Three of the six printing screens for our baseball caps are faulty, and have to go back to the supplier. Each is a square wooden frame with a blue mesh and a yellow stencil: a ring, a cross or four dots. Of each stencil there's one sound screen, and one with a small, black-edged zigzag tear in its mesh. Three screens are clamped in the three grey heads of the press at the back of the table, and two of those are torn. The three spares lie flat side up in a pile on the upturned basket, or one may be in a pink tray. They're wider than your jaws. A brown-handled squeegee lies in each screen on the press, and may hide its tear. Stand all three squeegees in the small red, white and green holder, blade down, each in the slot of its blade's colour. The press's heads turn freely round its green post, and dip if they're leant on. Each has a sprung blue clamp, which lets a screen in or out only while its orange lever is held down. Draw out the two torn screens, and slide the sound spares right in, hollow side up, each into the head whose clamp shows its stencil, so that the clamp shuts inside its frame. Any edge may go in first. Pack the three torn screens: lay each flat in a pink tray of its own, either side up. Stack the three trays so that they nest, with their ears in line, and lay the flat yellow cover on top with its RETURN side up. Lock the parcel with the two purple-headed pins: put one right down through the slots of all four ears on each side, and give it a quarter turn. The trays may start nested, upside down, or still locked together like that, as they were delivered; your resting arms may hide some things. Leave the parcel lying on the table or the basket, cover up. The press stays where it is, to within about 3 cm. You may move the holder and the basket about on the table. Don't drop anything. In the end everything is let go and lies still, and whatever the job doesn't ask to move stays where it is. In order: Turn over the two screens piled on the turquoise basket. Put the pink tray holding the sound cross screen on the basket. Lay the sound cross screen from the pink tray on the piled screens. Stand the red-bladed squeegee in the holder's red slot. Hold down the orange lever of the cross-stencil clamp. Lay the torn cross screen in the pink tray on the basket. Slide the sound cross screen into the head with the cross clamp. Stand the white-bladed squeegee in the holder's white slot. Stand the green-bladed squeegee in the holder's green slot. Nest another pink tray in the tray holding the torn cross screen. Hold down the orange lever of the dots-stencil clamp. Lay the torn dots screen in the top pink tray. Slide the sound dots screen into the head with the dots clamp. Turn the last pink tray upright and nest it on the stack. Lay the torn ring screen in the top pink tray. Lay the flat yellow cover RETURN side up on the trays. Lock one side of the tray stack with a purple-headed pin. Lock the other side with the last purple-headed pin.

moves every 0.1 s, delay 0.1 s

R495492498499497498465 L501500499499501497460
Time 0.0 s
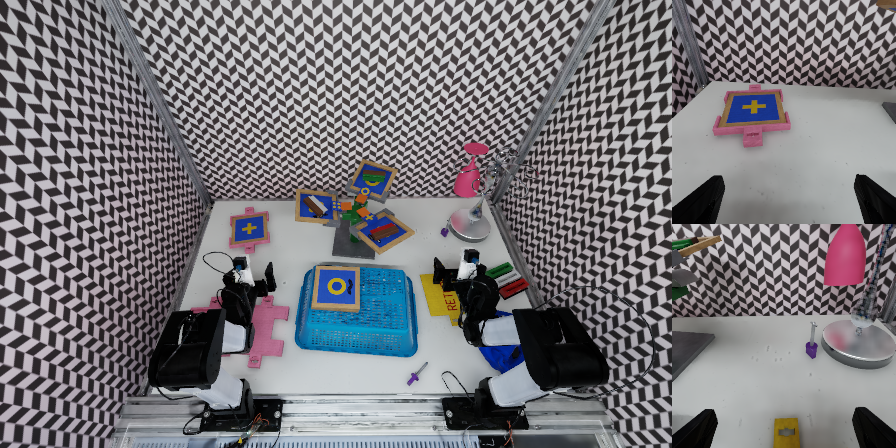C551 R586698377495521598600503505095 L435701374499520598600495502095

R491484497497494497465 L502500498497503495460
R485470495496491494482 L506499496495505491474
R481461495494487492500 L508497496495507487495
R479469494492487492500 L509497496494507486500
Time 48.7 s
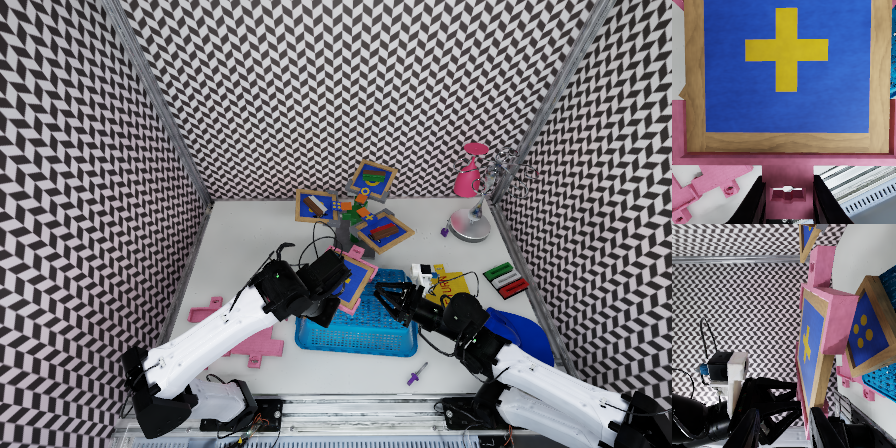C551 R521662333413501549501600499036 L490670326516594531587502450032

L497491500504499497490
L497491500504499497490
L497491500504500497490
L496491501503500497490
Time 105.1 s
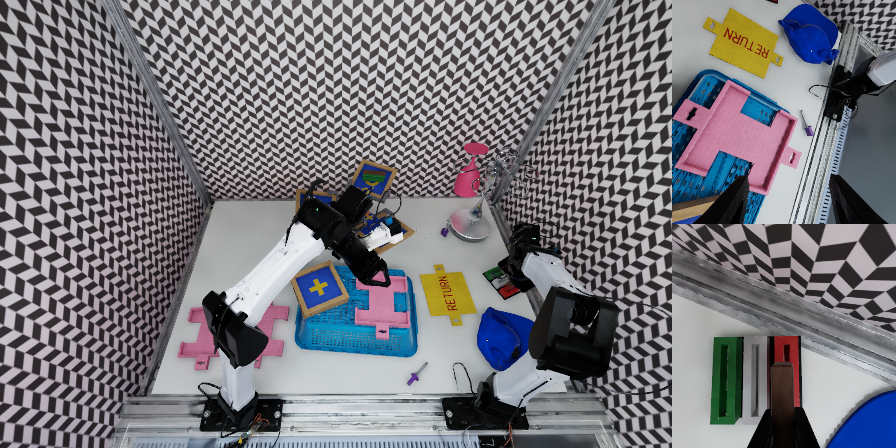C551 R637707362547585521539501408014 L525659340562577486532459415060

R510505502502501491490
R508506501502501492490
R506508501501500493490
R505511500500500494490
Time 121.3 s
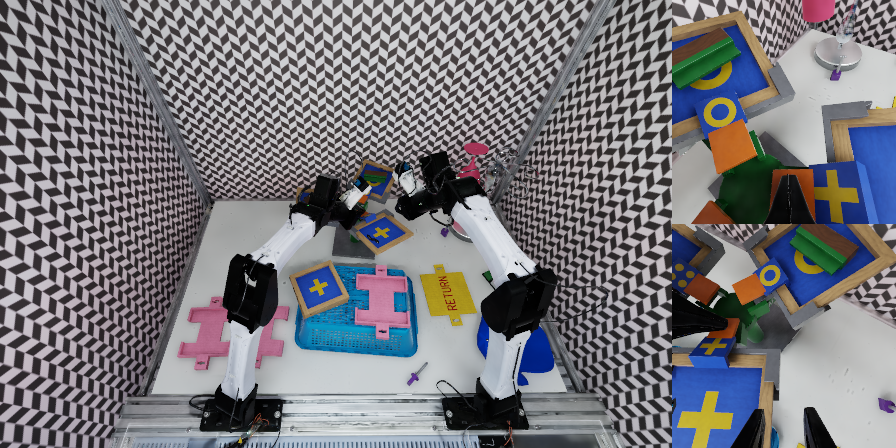C551 R544671399467581549584502554028 L520679409569555548556502417000

R493498494506503501500 L501509497497500501500
R499484501510504503500 L501509497497500501500
R503483501510504503500 L501509497497500501500
R502485501509503502500 L501509497497500501500
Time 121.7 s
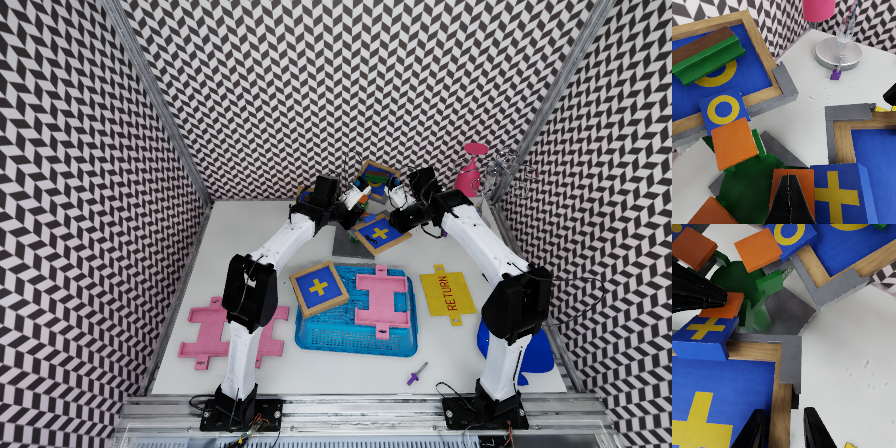C551 R542677397468582548584502554028 L519679409569555548556501417000

R501487501507503502500 L501509497497500501500
R502490501506502501500 L501509497497500501500
R503493500505502501500 L501509497497500501500
R505495499504502500500 L501509497497500501500
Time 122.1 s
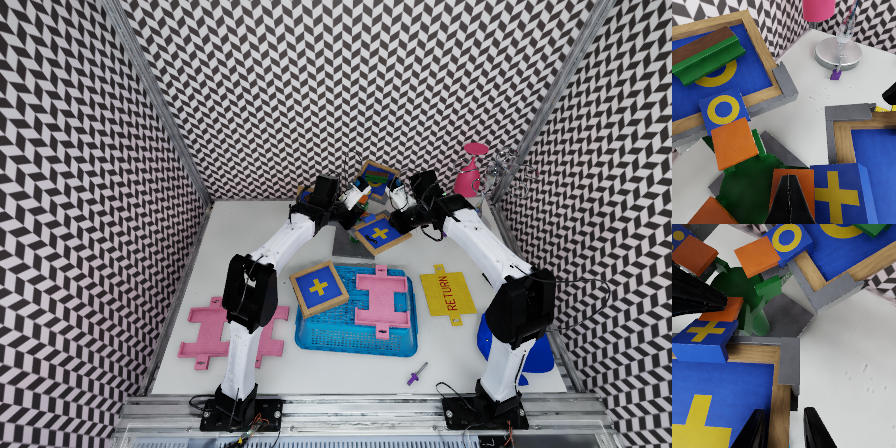C551 R542677397467579551585501553028 L519679409569555548556501417000

R506497498503503500500 L501509497497500501500
R506497498502503500500 L501509497497500501500
R506497498 L501509497497500501500
R506496498 L501509497497500501500
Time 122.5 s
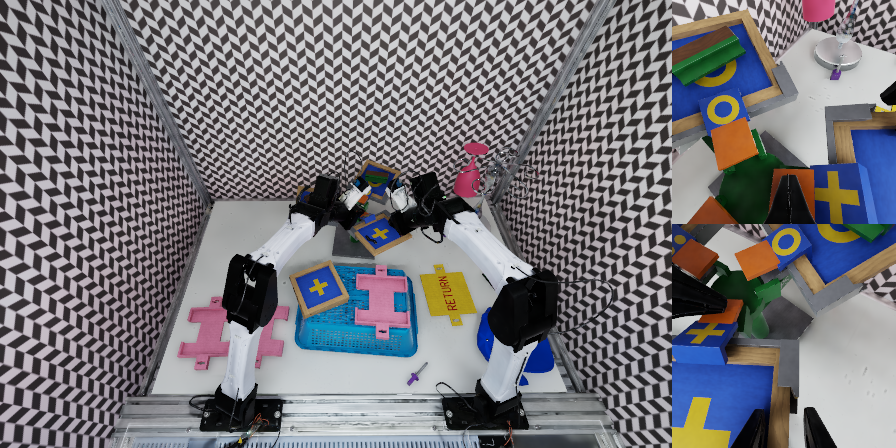C551 R542677397466578553585501553028 L519679409569555548556501417000

R506496497 L501509497497500501500
R506496497 L501509497497500501500
R506496497 L501509497497500502500
R506496497 L501509497497500501500
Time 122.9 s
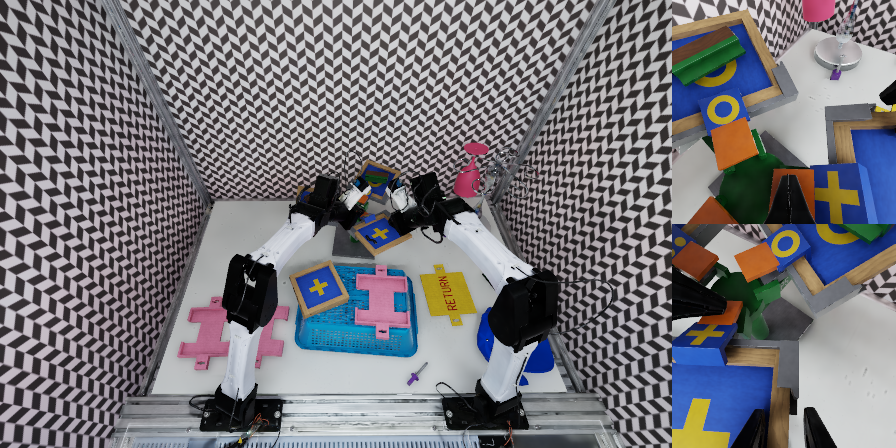C551 R542677397466578553585501553028 L519679409569555548556501417000

R505497497 L501509497497500501500
R503497498 L501509497497500501500
R502498498 L501509497497500501500
R501498499 L501509497497500501500
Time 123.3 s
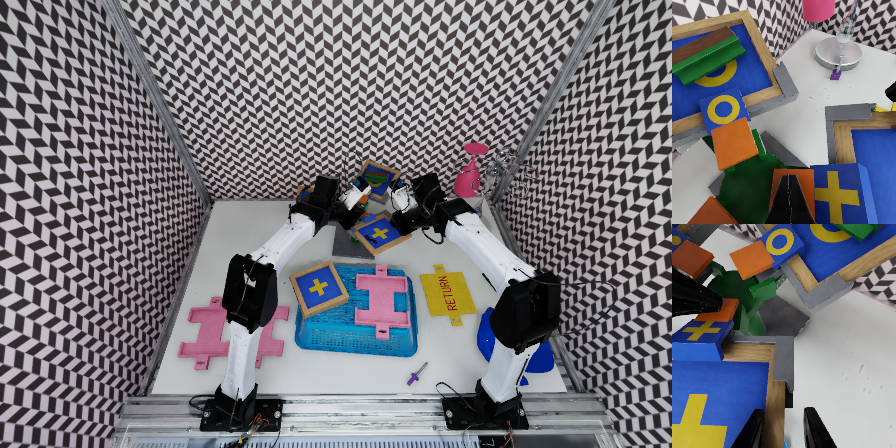C551 R543677397468578554586500551028 L519679409569555548556501417000

L501509497497500501500
L501509497497500501500
R498499500 L501509497497500501500
R499499500 L501509497497500501500
L501509497497500501500
R499499500500499500471 L501509497497500501500
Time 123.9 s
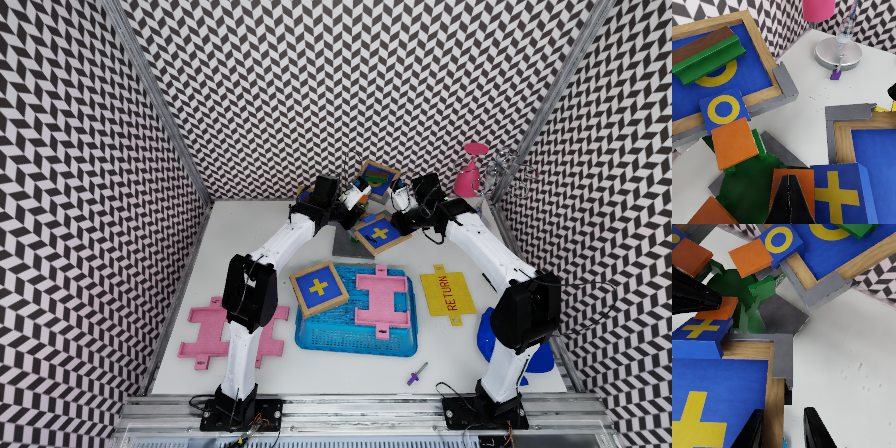C551 R543677397468578554586500551029 L519679409569555548556501417000

R499499500500499500471 L501509497497500501500
R500499501501500500488 L501509497497500501500
R500499501501500500488 L501509497497500501500
R500499501501500500488 L501509497497500501500
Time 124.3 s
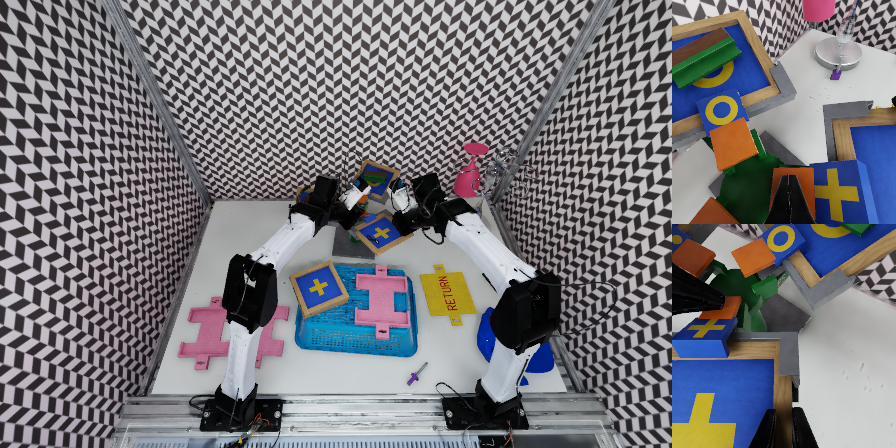C551 R543677396468578553586500552012 L519679409569555548556501417000

L501509497497500501500
L501509497497500501500
L501509497497500501500
L501509497497500501500
L501509497497500501500
L501509497497500501500
L501509497497500501500
L501509497497500501500
R498498500499499499490 L501509497497500501500
R497497500497499498490 L501509497497500501500
R500496499497500498490 L501509497497500501500
R504496499497500498490 L501509497497500501500
R503498502 L501509497497500501500
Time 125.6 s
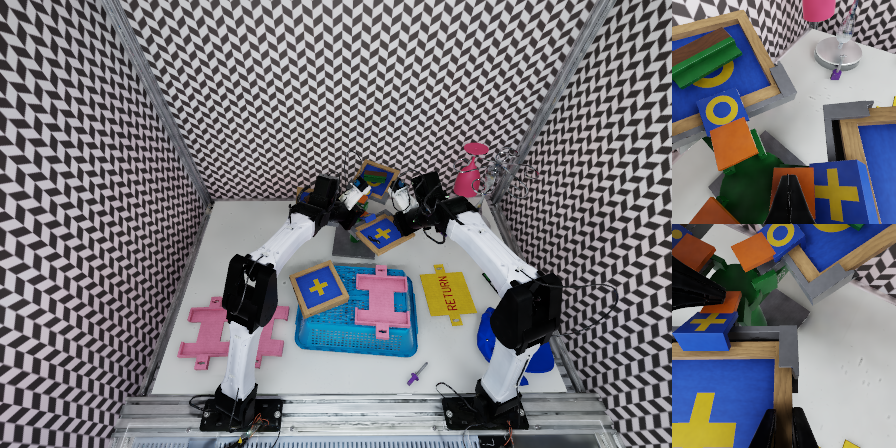C551 R544676395469580551586500551012 L519679409569555548556501417000

R503498501 L501509497497500501500
R502497499 L501509497497500501500
R503497498 L501509497497500501500
R504496496 L501509497497500501500
R506496493 L501509497497500501500
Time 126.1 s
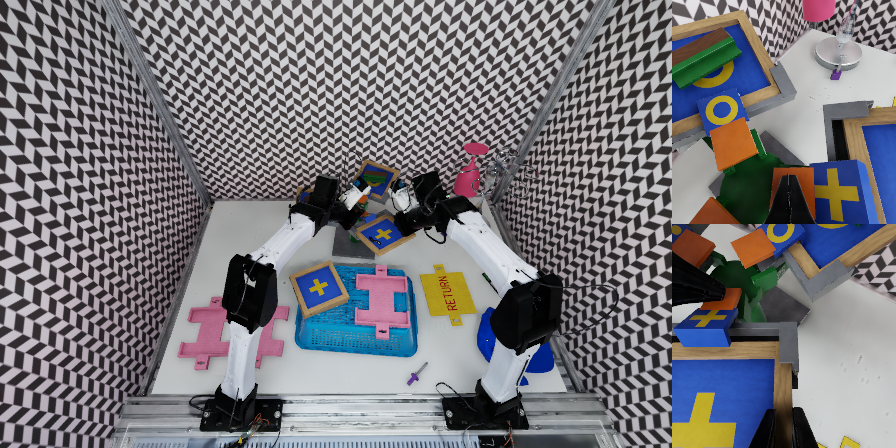C551 R544676394470580551586500551013 L519679409569555548556501417000

R506496493 L501509497497500501500
R506497493 L501509497497500501500
R506497494 L501509497497500501500
R506497495 L501509497497500501500
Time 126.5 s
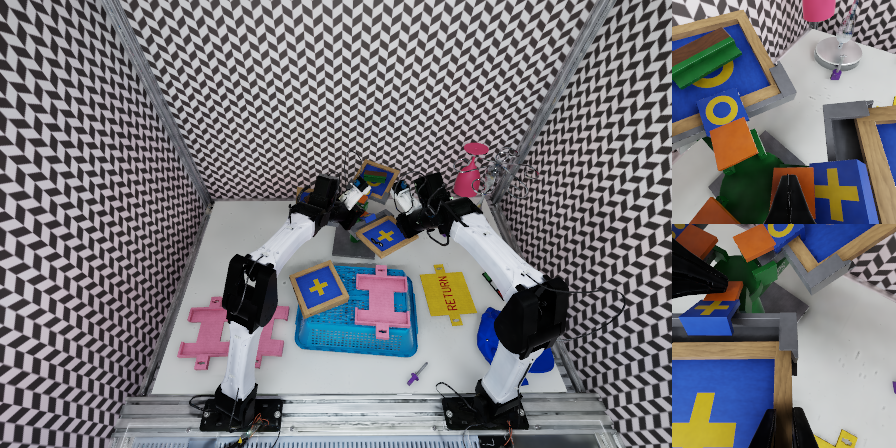C551 R545675392470580551586499551013 L519679409569555548556502417000

R506497494 L501509497497500501500
R506497494 L501509497497500501500
R506498494 L501509497497500501500
R506498494 L501509497497500501500
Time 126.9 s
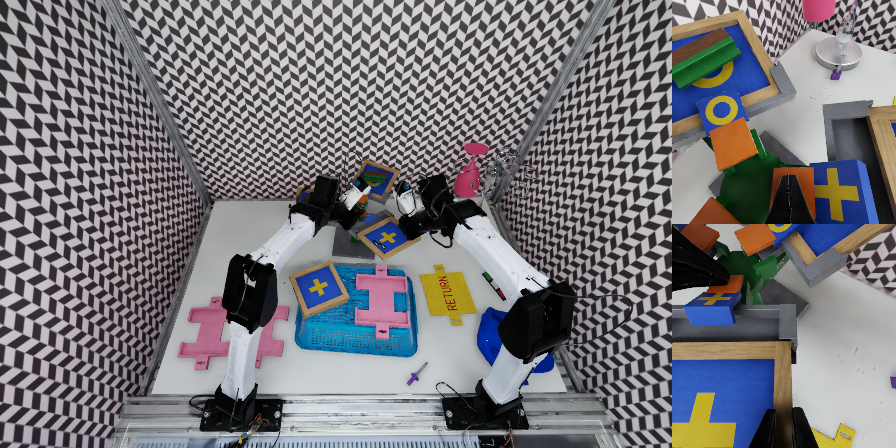C551 R547674390470580551586499551013 L519679409569555548556502417000

R505498493 L501509497497500501500
R504498494 L501509497497500501500
R504498493 L501509497497500501500
R504498493 L501509497497500501500
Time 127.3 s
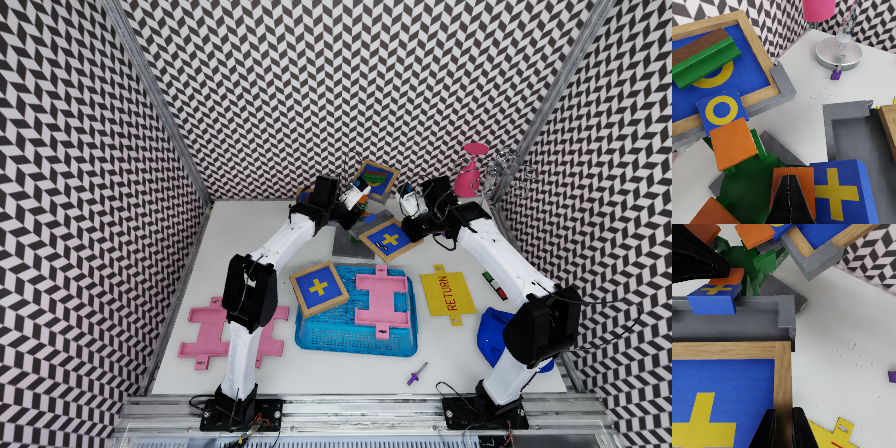C551 R548673388470580551586499551013 L519679409569555548556502417000

R504498494 L501509497497500501500
R503497496 L501509497497500501500
R502498499 L501509497497500501500
L501509497497500501500
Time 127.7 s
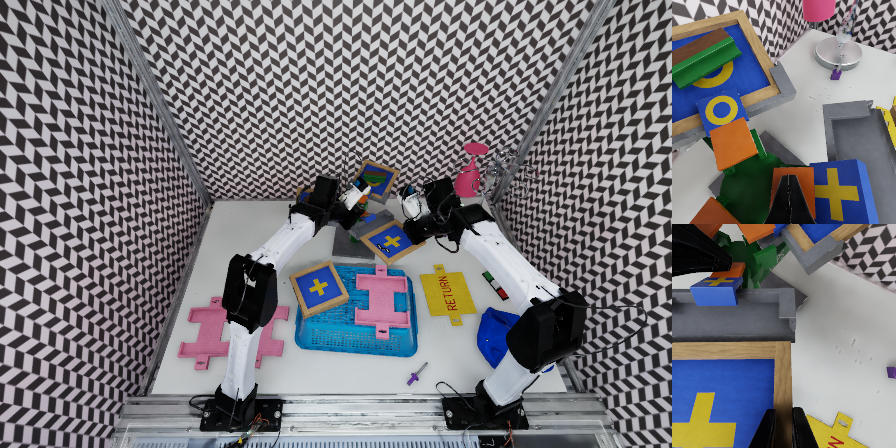C551 R549673386471580552586499551013 L519679409569555548556502417000

L501509497497500501500
L501509497497500501500
L501509497497500501500
R498499499 L501509497497500501500
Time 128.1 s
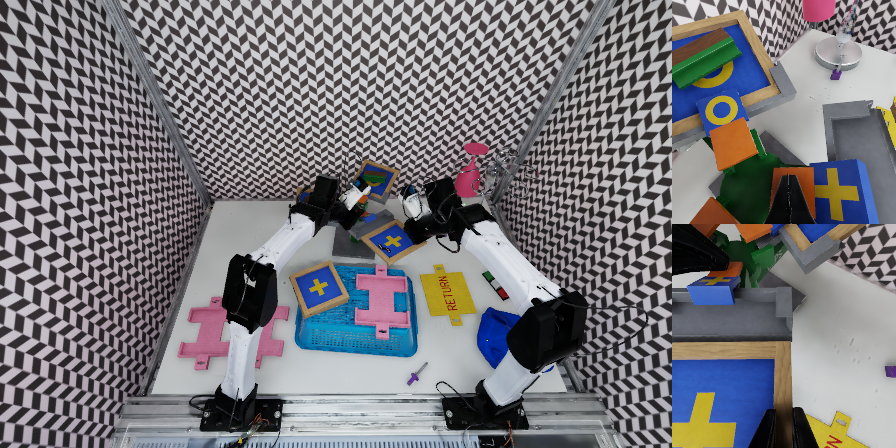C551 R550673386471581552586499551013 L519679409569555548556502417000

R497499499 L501509497497500501500
R497499500 L501509497497500501500
R498499500 L501509497497500501500
L501509497497500501500
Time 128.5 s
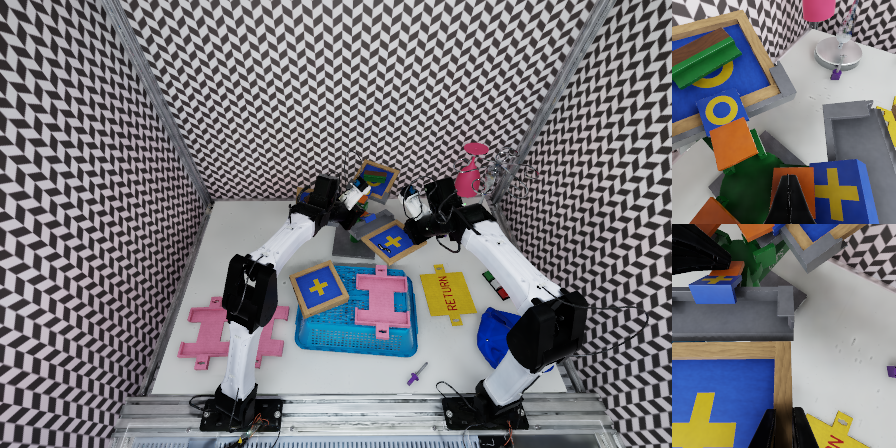C551 R549673386470581551586500551013 L519679409569555548556502417000

L501509497497500501500
L501509497497500501500
L501509497497500501500
R499495492501502500490 L501509497497500501500
R498491483502504500490 L501509497497500501500
R497490470504509500490 L501509497497500501500
R496491461506515501490 L501509497497500501500
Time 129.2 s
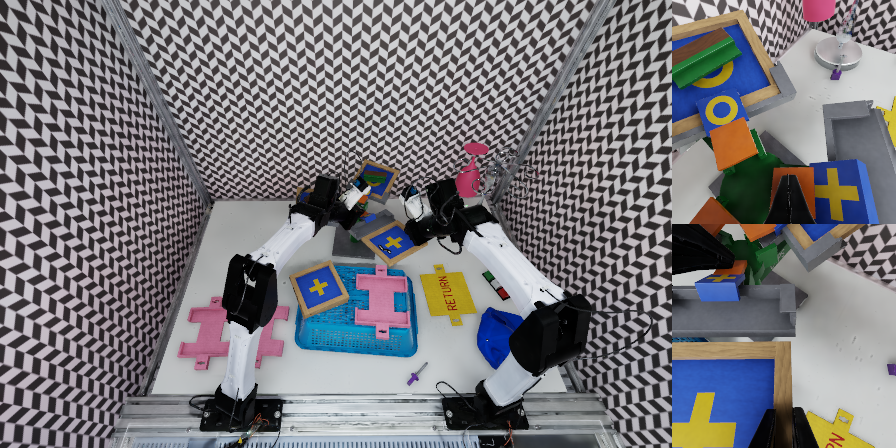C551 R550671382471580552587499550013 L519679409569555548556502417000

R496494468506515501490 L501509497497500501500
R498496472507518502490 L501509497497500501500
R499499475508521502490 L501509497497500501500
R501503477507520501490 L501509497497500501500
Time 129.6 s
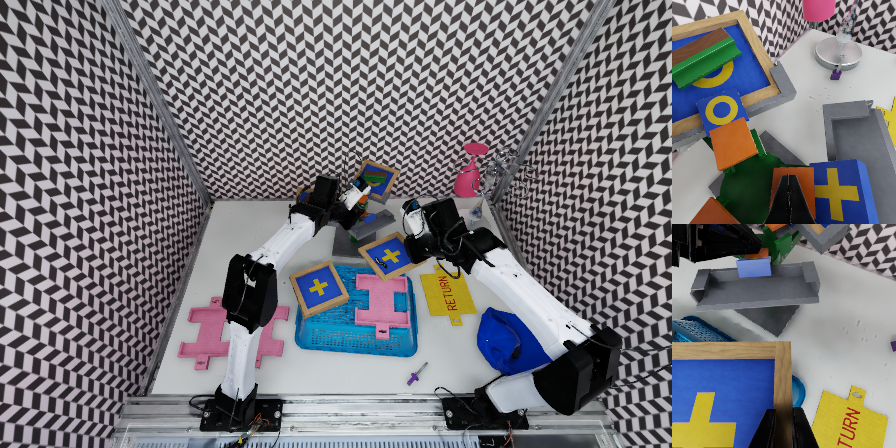C551 R547670368475577558591499541013 L519679409569555548556502417000

R499503474509521501490 L501509497497500501500
R501504474510523502490 L501509497497500501500
R502506476509522502490 L501509497497500501500
R503509476510523502490 L501509497497500501500
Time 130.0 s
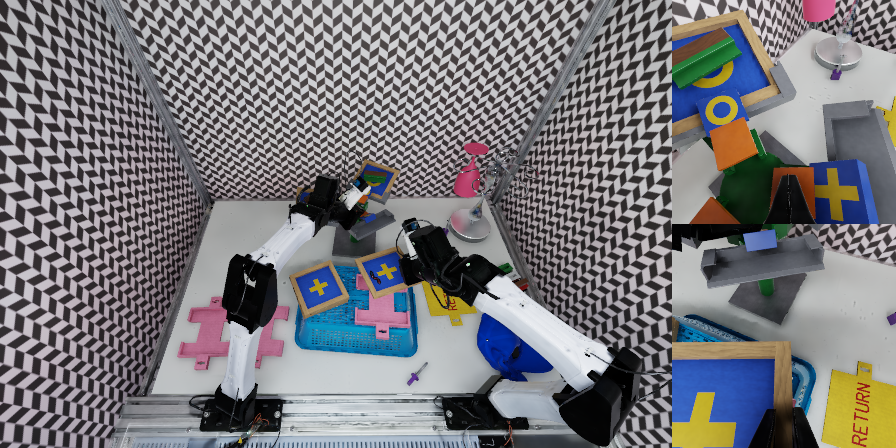C551 R543673355482574565596497529013 L519679409569555548556502417000

R505511477511525502490 L501509497497500501500
R505514476510524502490 L501509497497500501500
R506513479510522502490 L501509497497500501500
R510511484510522502490 L501509497497500501500
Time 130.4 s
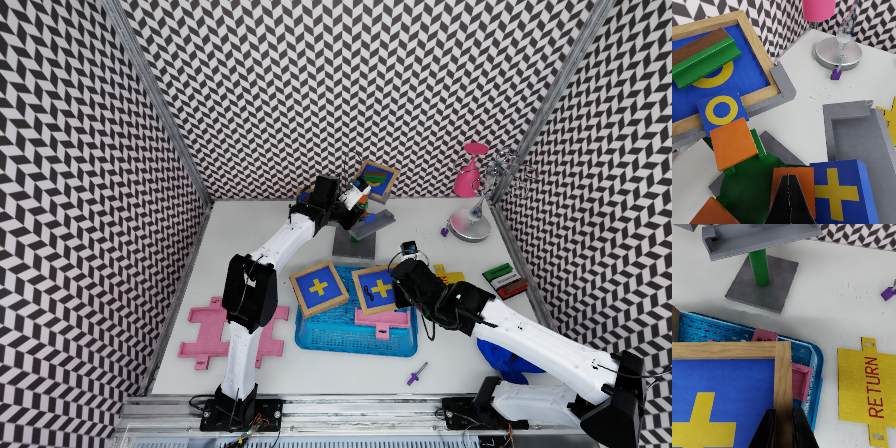C551 R541677346491570571599498515013 L519679409569555548556502417000

R511511486509519501490 L501509497497500501500
R511509489508517500490 L501509497497500501500
R511508492508515499490 L501509497497500501500
R511506495507513499490 L501509497497500501500
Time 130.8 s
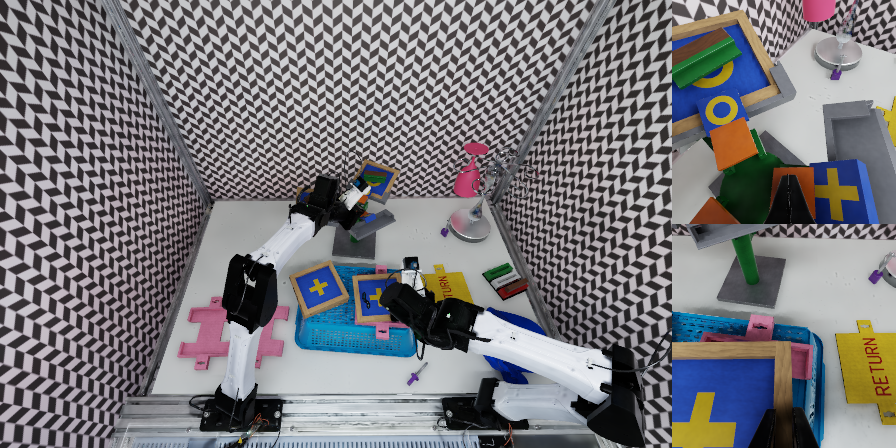C551 R541680340497567575600501503013 L519679409569555548556502417000

R511509497506511497490 L501509497497500501500
R511511499505509496490 L501509497497500501500
R510512499504507496490 L501509497497500501500
R510513499504507495490 L501509497497500501500
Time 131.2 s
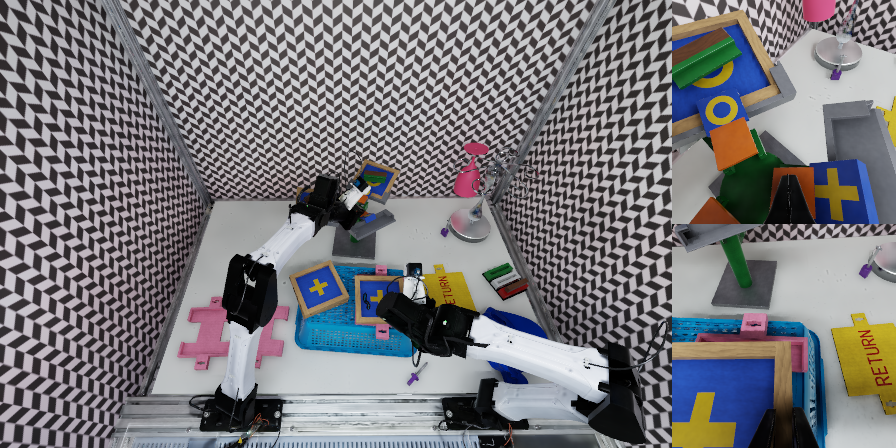C551 R542682339501565576600502498013 L519679409569555548556502417000

R508512500505506496490 L501509497497500501500
R507509501505505496490 L501509497497500501500
R507506502505505496490 L501509497497500501500
R505502503505504496490 L501509497497500501500
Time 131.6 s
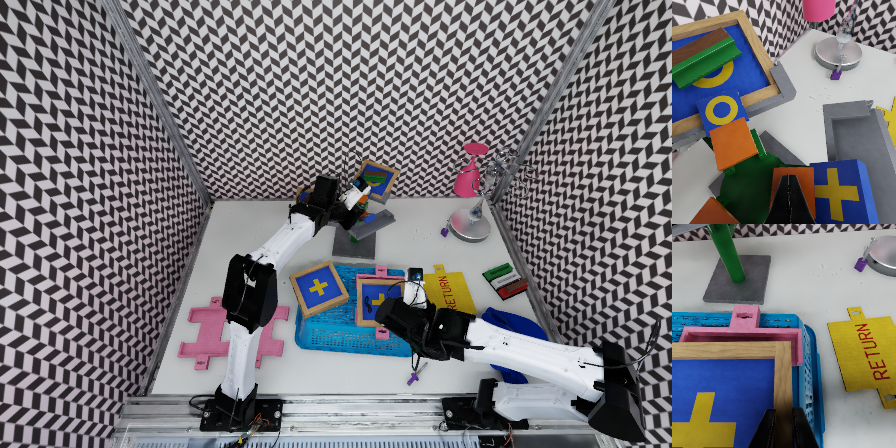C551 R543685338503565576600501495013 L519679409569555548556502417000

R504501503505504496490 L501509497497500501500
R504502503504503496490 L501509497497500501500
R504502503504503496490 L501509497497500501500
R504501503504503497490 L501509497497500501500
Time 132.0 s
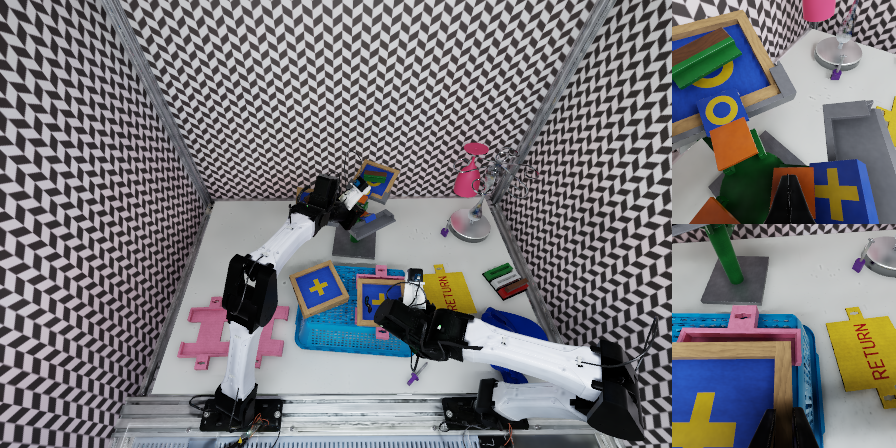C551 R543685338504564576600500494013 L519679409569555548556502417000

R504500502503502498490 L501509497497500501500
R503500501 L501509497497500501500
L501509497497500501500
L501509497497500501500
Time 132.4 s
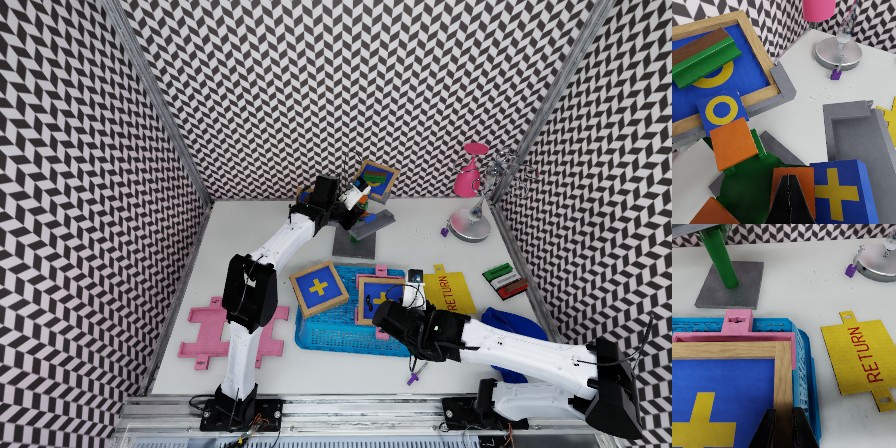C551 R544685338507562578600498492013 L519679409569555548556502417000

L501509497497500501500
L501509497497500501500
L501509497497500501500
R501504505 L501509497497500501500
R502507510500501501490 L501509497497500501500
R502507510 L501509497497500501500
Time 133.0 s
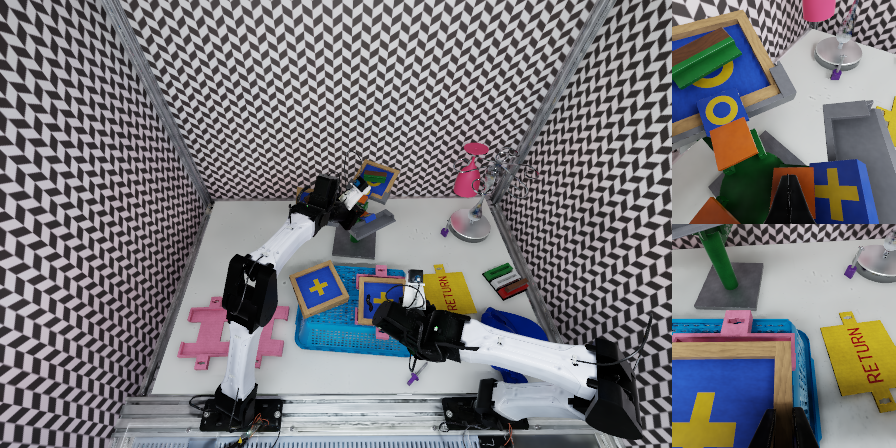C551 R544686339507561579600499492013 L519679409569555548556502417000

R500507511 L501509497497500501500
R498507509 L501509497497500501500
R499509509 L501509497497500501500
R499509508 L501509497497500501500
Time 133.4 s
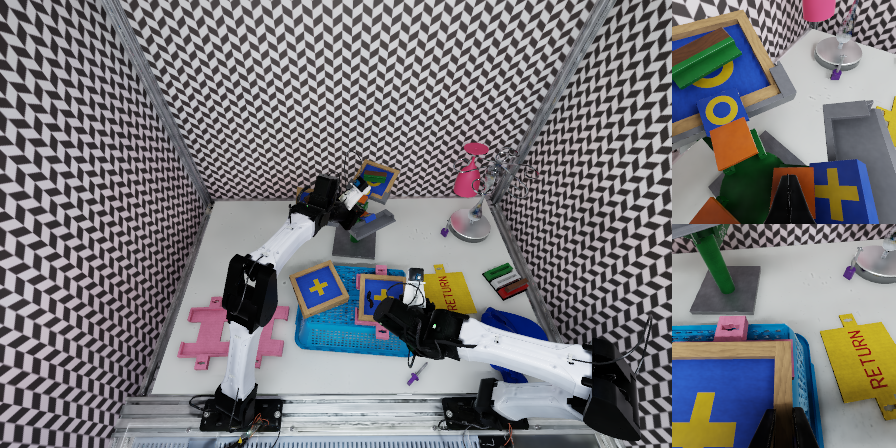C551 R545688342508560579600499490013 L519679409569555548556502417000

R498510506497498501490 L501509497497500501500
R496511505497498502490 L501509497497500501500
R496511503497498501490 L501509497497500501500
R497509502497498501490 L501509497497500501500
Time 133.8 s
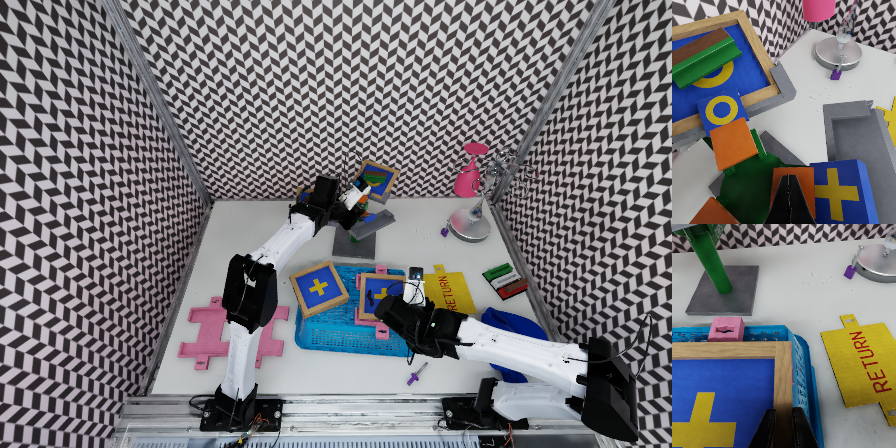C551 R545690343508560579600500490013 L519679409569555548556502417000

R497506502498498501490 L501509497497500501500
R498504501498498501490 L501509497497500501500
R498503501498498501490 L501509497497500501500
R498503501497498501490 L501509497497500501500
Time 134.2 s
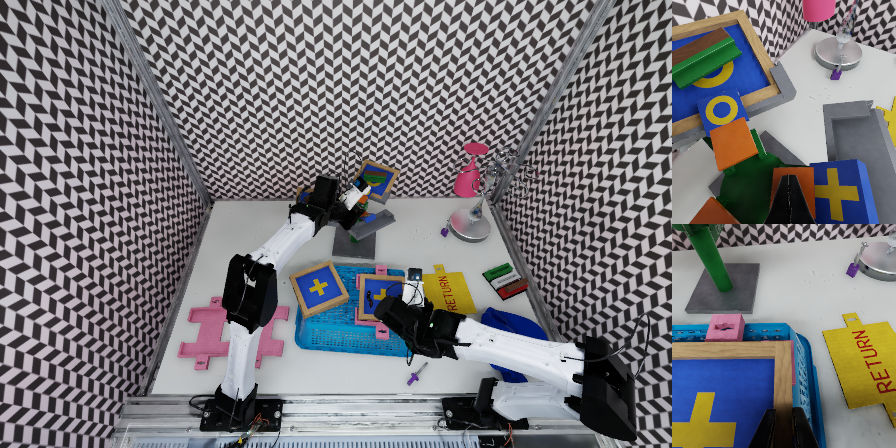C551 R545691343508560579600500491013 L519679409569555548556502417000

R498502501497499501490 L501509497497500501500
R498502501 L501509497497500501500
R498501500 L501509497497500501500
L501509497497500501500
